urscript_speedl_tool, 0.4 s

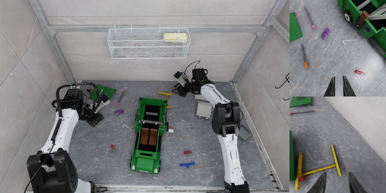R 187 809 723, -69 58 42, 52 -1 86, 38. L -220 719 451, 35 85 39, 73 1 -69, 15. Camera 899, 0 78 63, 100 0 0

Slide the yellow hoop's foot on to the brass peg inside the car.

speedl(in_tool([-0.012, 0.009, 0.007, 0.02, -0.03, -0.03]), a=5) # right
rq_move(149) # right
speedl(in_tool([0.000, 0.000, 0.000, 0.00, 0.00, 0.00]), a=5) # left
rq_move(214) # left
